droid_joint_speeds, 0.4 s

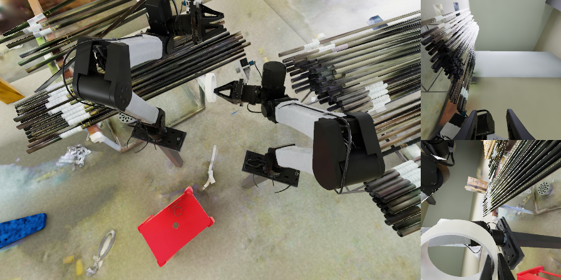R joints 30 69 21 23 -62 50, 163 37 163, -7 98 -20, 31 -16 -94, 8. L joints 2 75 39 37 67 -92, 330 84 284, 41 -91 0, 2 1 100, 36. Camera -202 -49 712, 32 10 -94, 30 -96 0

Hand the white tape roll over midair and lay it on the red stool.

[0.46, -0.24, -0.06, -0.37, 0.20, -0.34, 1.00, 0.00, 0.01, 0.00, 0.01, 0.01, 0.00, 0.61]
